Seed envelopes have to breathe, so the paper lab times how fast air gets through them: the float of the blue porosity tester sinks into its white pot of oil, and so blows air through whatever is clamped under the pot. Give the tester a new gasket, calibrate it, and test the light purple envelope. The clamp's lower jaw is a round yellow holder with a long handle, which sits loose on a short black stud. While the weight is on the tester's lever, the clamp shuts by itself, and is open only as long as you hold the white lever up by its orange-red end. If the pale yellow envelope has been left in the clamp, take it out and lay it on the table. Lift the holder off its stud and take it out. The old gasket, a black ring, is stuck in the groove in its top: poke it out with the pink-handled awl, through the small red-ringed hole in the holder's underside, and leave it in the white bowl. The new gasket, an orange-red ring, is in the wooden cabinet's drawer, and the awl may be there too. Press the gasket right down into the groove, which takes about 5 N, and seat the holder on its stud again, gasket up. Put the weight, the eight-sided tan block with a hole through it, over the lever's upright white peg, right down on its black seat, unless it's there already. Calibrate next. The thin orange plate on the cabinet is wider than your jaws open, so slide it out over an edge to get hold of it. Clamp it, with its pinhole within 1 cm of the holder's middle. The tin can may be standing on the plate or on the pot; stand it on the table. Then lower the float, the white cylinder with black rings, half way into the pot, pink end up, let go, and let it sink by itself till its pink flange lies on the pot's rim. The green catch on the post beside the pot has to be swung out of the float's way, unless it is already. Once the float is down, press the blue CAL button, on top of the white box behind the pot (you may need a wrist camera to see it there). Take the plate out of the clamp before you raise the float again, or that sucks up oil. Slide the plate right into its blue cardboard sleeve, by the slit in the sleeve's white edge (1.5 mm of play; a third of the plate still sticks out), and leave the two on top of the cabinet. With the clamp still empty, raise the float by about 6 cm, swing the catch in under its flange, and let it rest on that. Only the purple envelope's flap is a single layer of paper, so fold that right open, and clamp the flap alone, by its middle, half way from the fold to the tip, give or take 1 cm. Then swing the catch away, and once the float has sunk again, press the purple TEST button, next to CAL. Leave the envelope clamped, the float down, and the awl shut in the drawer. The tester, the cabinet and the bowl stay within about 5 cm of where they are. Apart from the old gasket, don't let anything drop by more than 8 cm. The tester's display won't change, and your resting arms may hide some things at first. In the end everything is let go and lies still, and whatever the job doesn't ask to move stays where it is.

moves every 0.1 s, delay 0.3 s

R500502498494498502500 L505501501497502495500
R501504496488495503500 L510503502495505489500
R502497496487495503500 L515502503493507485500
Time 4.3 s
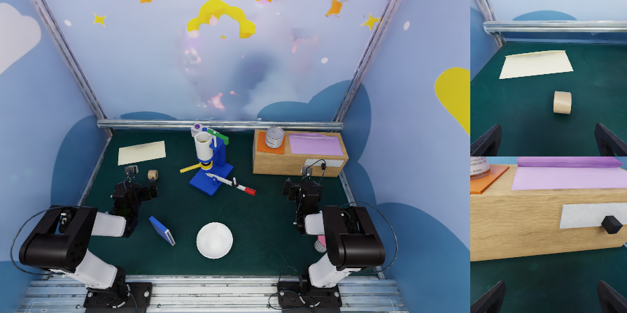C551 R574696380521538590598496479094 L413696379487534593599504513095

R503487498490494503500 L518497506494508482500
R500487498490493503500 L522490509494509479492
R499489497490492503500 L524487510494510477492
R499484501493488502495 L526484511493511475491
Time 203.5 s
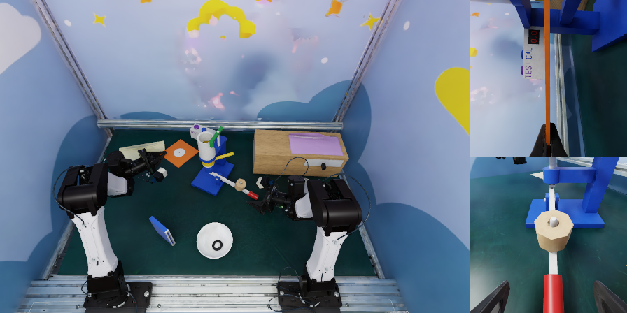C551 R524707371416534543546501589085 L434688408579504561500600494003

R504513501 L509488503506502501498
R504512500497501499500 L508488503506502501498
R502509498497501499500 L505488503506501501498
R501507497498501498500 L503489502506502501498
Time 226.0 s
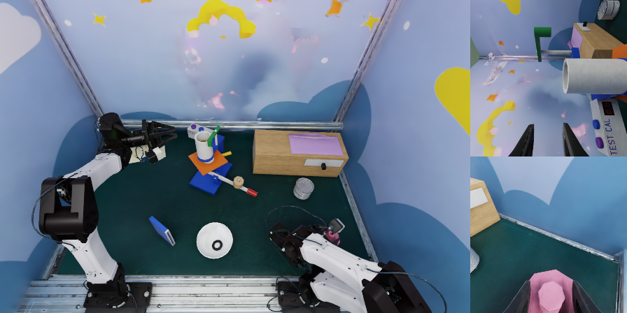C551 R589689322583532546548501412033 L453643394597501524499600498030

R499500501499500501477
R503483496493499497490
R507466492486498492490
R501452502488495493490
R496447512491491493490
R488452521497487497490
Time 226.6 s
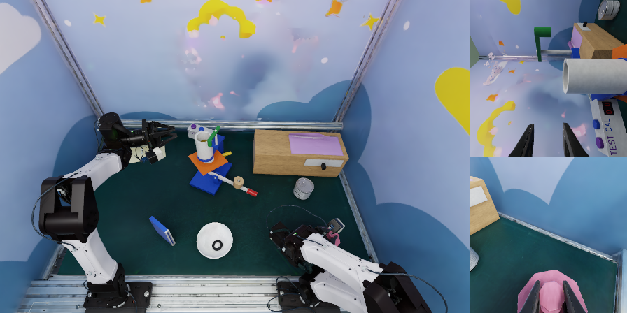C551 R589688322583533545548500412023 L453643394597501524499600498030

R484457527502484501490
R481466528503482502490
R479471529502481503490
R478471530502480501490
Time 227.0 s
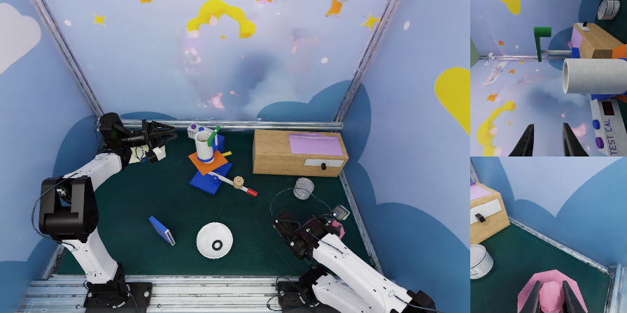C551 R587673325578536551555496417023 L453643394597501524499600498030

R477467531504480501490
R476462532506478501490
R474458533508477501490
R473454533509476501490
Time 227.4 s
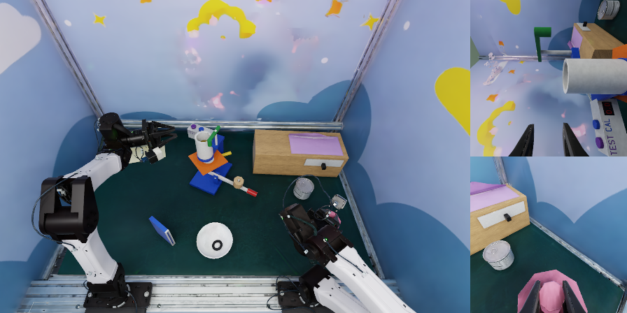C551 R583668330569538561568496427023 L453643394597501524499600498030

R472450534510475502490
R468447536509475502490
R463445538509475502490
R451441538510472503490
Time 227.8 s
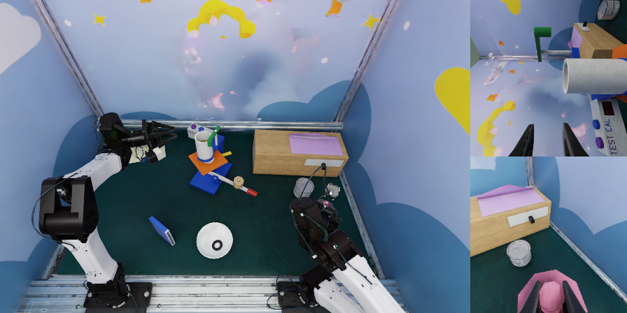C551 R577661337554540574583493444023 L453643394597501524499600498030

R442440536510470504490
R455449525511478505490
R449446522512477506490
R444444520512476507490
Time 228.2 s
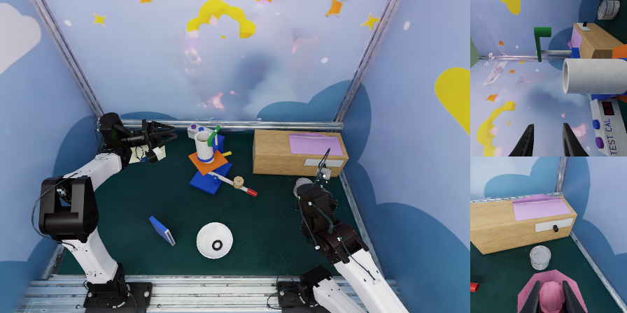C551 R570653345539541582592491461023 L453643394597501524499600498030

R433437522512472507490
R449447518511479507490
R449448516511479508490
R451452514509480507490
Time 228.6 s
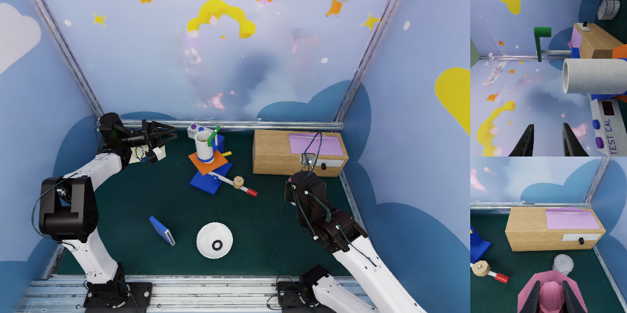C551 R554643351516542589599491487023 L453643394597501524499600498030

R446446513509479508490
R449450511508480508490
R451455509507482507490
R451457508507484507490
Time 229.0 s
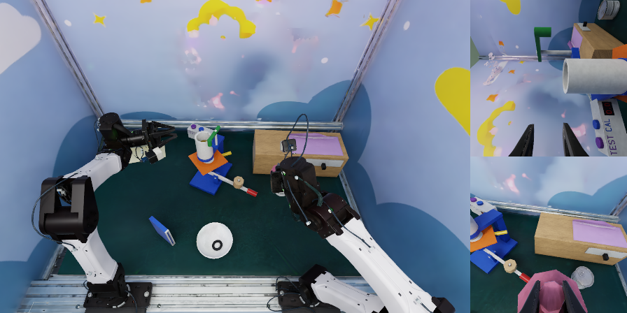C551 R539636356498544590599491507023 L453643394597501524499600498030

R451457508508485507490
R450457507509487508490
R450458505509487509490
R448458505509488509490
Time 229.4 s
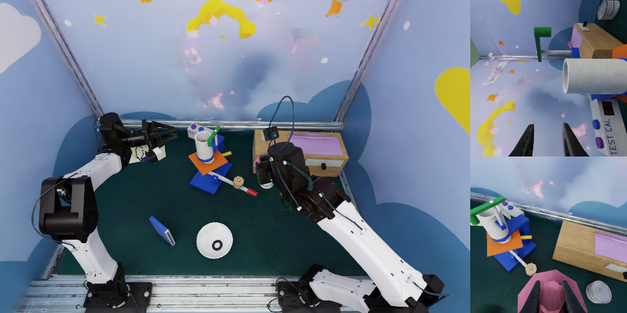C551 R525630359483546587597492523023 L453643394597501524499600498030

R461461504509491510490
R461462503508491510490
R458463502508491510490
R449460502508489510490
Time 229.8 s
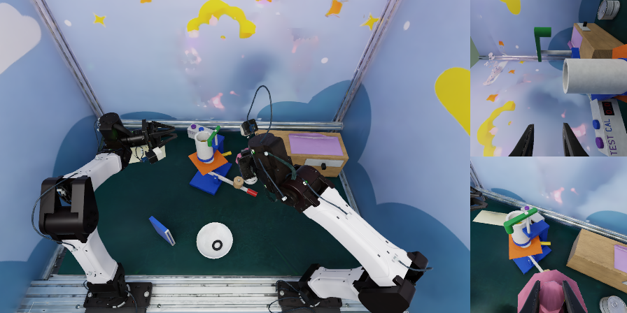C551 R511626360473547584594491534023 L453643394597501524499600498030

R457464502508490510490
R459465501507490510490
R457463500507489510490
R448459499508487511490
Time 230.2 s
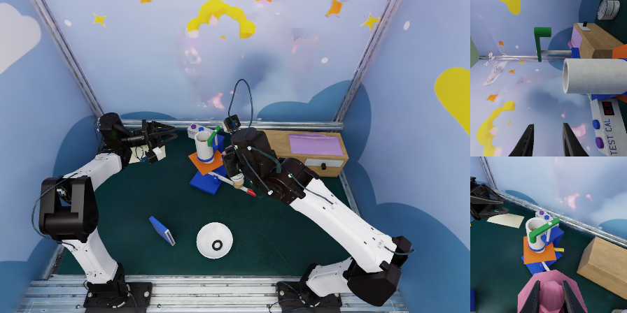C551 R500624360466547582590492542023 L453643394597501524499600498030

R454463499507489511490
R455466503506488510490
R454465507506487510490
R448463509506485511490
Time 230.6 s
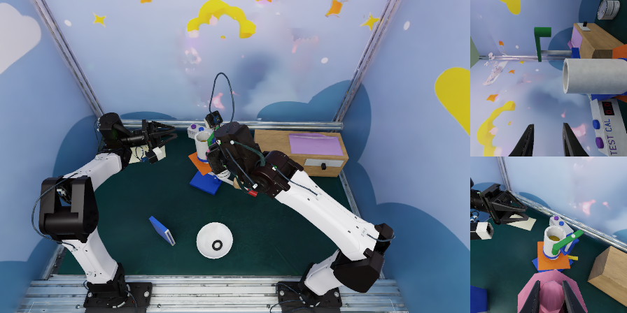C551 R490622360460548579587492549023 L453643394597501524499600498030

R457466506506486511490
R468469516506489510490
R478470527506491510490
R480466539507493511490
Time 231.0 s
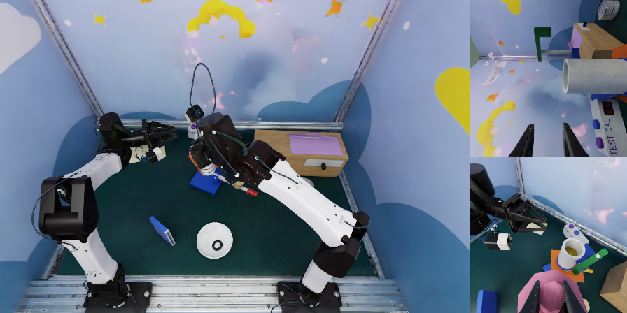C551 R476619363451548573581494558023 L453643394597501524499600498030

R485469536507495510490
R491471535507495510490
R497471533507495510490
R500468536508496510490
